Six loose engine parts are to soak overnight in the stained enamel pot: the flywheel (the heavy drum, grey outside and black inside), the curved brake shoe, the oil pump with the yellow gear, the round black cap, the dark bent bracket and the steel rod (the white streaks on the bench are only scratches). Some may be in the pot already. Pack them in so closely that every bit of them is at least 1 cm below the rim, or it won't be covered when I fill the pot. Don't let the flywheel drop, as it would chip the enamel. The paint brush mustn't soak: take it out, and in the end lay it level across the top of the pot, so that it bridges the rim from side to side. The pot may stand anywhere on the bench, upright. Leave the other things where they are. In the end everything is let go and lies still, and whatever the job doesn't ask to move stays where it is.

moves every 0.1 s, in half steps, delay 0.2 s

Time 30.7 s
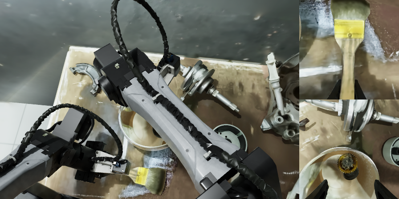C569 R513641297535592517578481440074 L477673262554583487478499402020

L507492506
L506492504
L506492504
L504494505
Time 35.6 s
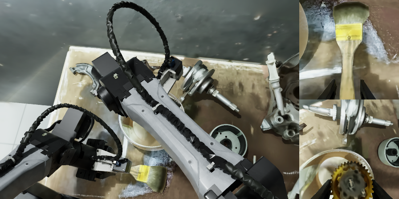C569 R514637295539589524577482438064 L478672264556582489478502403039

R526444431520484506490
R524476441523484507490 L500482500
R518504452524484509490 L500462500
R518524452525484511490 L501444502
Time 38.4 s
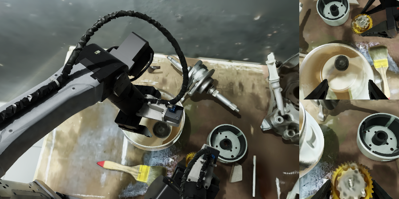C569 R534659261520575563592508462064 L505643287549585479461500408063

L517510528505498506500
L517510528505498506500
L513510525505498506500
L507508521505498506500
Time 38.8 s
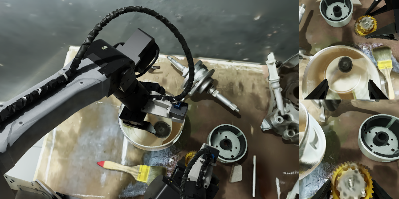C569 R534659262519575564592508462064 L508644289548585480460501408063

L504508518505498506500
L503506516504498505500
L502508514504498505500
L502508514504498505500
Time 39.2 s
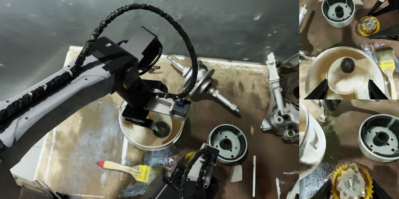C569 R534659262520575564592508462064 L509644290548585480460501408063

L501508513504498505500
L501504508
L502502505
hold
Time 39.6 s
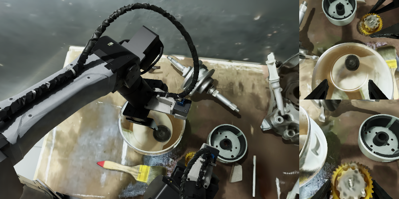C569 R534659262520575564592508462064 L509645291547586481460501408063

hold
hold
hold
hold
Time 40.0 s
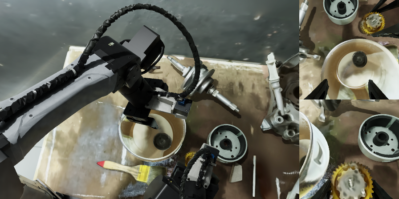C569 R534659262520575564592508462064 L509645292546587482461502408063

R500524500
R500548500
R500558500
R501556497
R496530502503500507490
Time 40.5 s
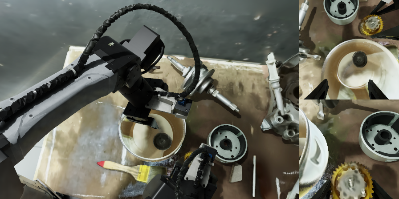C569 R534662262521575563592506462064 L509645292546587482461502408063

R495514504506500508490
R496508502503500507490
R501508497
R504510494501500502514
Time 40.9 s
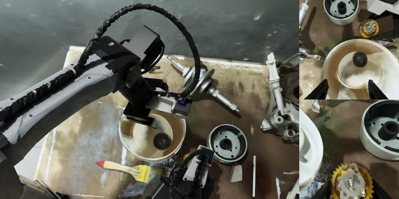C569 R534667262520575563592507462064 L509645292546587482461502408063

R506510493498500501510
R504508494498500501508
R505506496
R503506497
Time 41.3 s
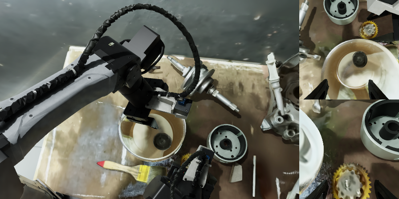C569 R534667262520575564592508462074 L509645292546587482461502408063

R501504497
hold
hold
hold
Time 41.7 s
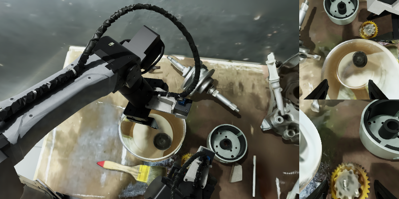C569 R534668262520575564592508462074 L509645292546587482461502408063

R506476504496496500500
R515450509494494501500
R524440514480486500466
R527444516466474498466
R532462512454464495484 L502514484497506499500
R529474507447454493500 L503528468497512497500
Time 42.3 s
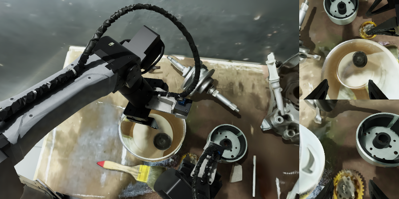C569 R538660265517576563591512461048 L509645292546587482461502408063

R522480505444448497500 L505540452497516497500
R519480509445444500500 L504546446496518495500
R518482512447444504500 L507546457499516492500
R520484511448444506500 L510546469502514490500
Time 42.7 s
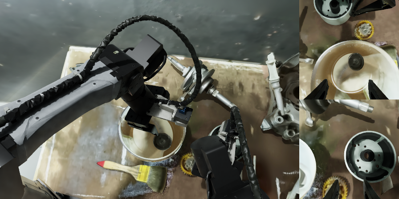C569 R547653270513588546595502468040 L509650287544587478457500410063

R521486513449446510500 L510552482502510490500
R524490514451448509500 L510558489503506492500
R509494505465458509500 L509544496501504493500
R505506502467460510500 L507542497502504495500
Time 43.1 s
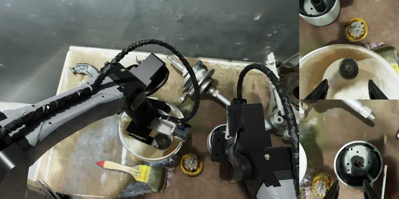C569 R555650275506597525599497485040 L510658282544586475452500412063

R505514498467464510500 L508538499501502493500
R509516505469470509500 L505536496
R501510502479478507500 L503536492
R492500497490484507500 L504530494
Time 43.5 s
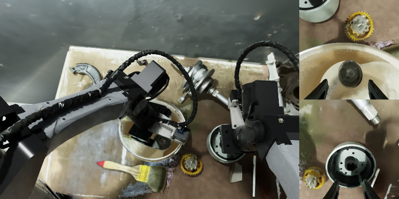C569 R559652278502600509600498501040 L511665283545586476451501413063

R489494496494490507500 L503526492
R488494499497494508500 L500520491
R489494500497496508500 L499518492
R490494502499496507500 L499518492
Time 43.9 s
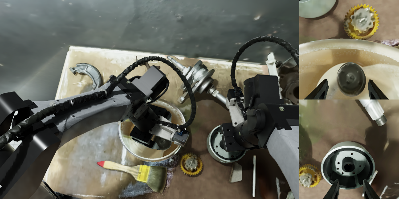C569 R559653279502600503600498508040 L512669283546586476451502413063

R492496501498498505500 L498522490
R494500501 L497524488
R497502499 L497518488
L497512488
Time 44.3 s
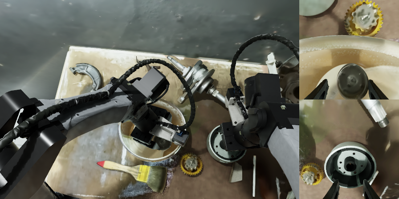C569 R558652279499600503600500509040 L512671283546585476451503413063

L497508488
L495506489
L495506489
L495506489496500500460
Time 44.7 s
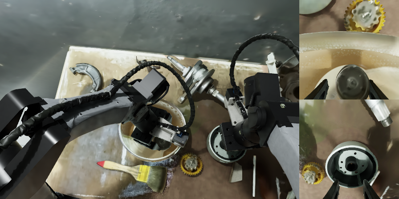C569 R558652279498600502600501509040 L512672283547585477451503413063

L496504491496500502460
L498502495498500501460
L496504495498500501460
L496502495498500501460
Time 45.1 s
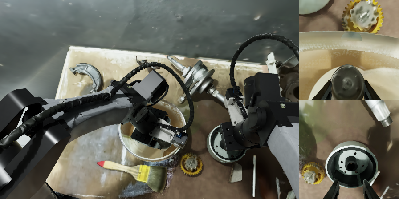C569 R558652279498600502600501509040 L512673282547585476450502413048

L496502495
L496504495
L496502495
L495504498
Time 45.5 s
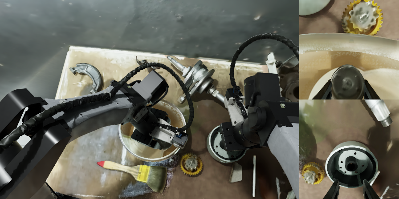C569 R558652279498600502600501509040 L512673282547585475450502413048

L495504498
L497502497
L495502498
L495502498
L497502497
L497502499
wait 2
L494474501
L493446503
L482420508
L480396524
L481388535508502494490
L464398542508490494490
L450410540505478498490
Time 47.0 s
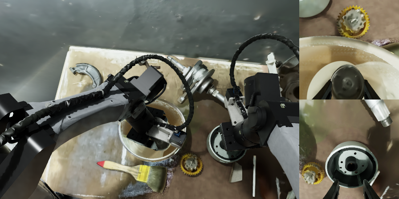C569 R558652279498600502600502509040 L509665281545585473451498413048

L457430530505480498490
L456434535505474498490
L451436542506466499490
L461446540508470499490
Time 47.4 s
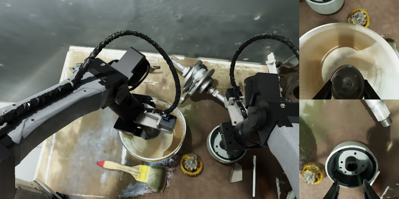C569 R558652279498600502600502509040 L502656286547585478459499409048

L453444543508466499490
L446446546509462500490
L454456538507470501490
L447454543510466502490
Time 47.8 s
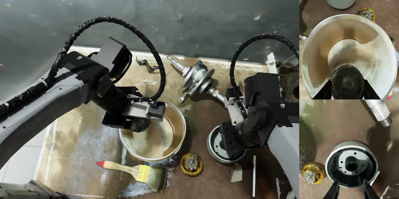C569 R558652279498600502600501509040 L495650290550585485474498403048

L444452545508464503490
L452456539510470502490
L444450547510464502490
L442444550512462501490
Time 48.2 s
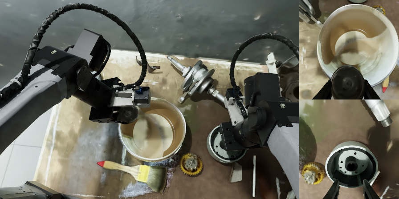C569 R558652279498600502600501509040 L486646295551586493492497400048

L452448545512468501490
L450446549514468502490
L453448547514470502490
L451448548514470502490
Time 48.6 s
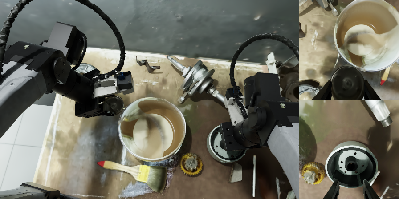C569 R558652279498600502600501509040 L478643299551586501510496401048

L463452539514478502490
L469454534515482504490
L473456532515482504490
L469456534515482504490
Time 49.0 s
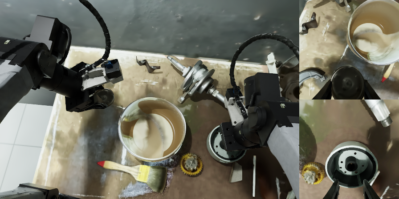C569 R558652279498600502600501509040 L472641303549587507522495403048

L469456534514482502490
L473456532514486502490
L475458531514486502490
L476458530515488504490
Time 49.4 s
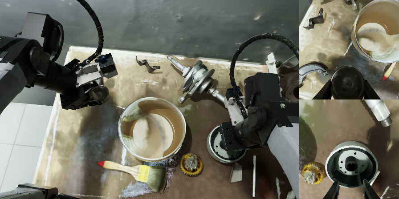C569 R558652279498600502600501509040 L469639304548587510529495405048

L476460529515486504490
L479462527515490504490
L483464525515492504490
L486464524517494503490
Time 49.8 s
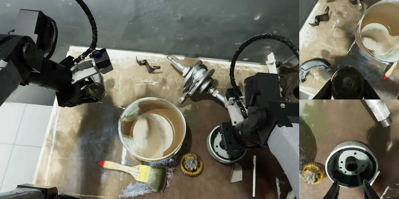C569 R558652279498600502600501509040 L466638306547587512534495406048

L488464523517496503490
L488464523516496502490
L488464523516496502490
L490468518514496502490
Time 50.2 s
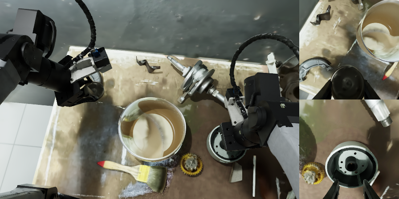C569 R558652279498600502600501509040 L466638306547587513535495407048

L495480509510498502490
L498494505
hold
L500502504
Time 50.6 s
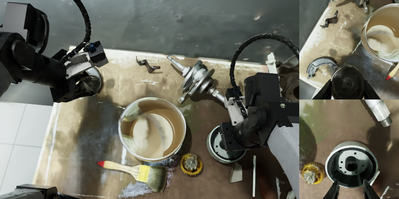C569 R558652279498600502600501509040 L464633309546587520537502407048

hold
hold
hold
hold
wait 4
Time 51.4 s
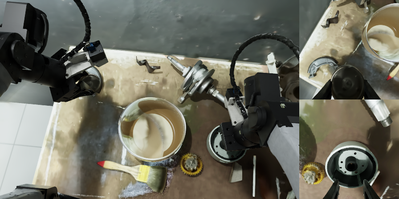C569 R558652279498600502600501509040 L464633309545587520537502407048

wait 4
R501520497
R503540497
R502562495
R502574495
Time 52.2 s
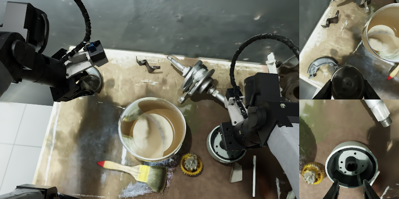C569 R558653279498600502600501509040 L464633309545587520537502407048

R500566500
R501552506
R501532506
R500520504
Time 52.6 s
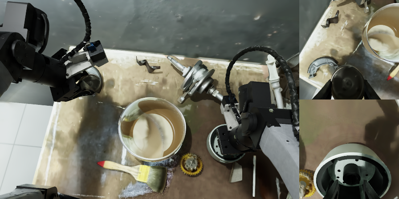C569 R558663278498600500600502509040 L464633309545587520537502407048

R500512500
R499512494
R500512489498498501461
R500512489498498501461
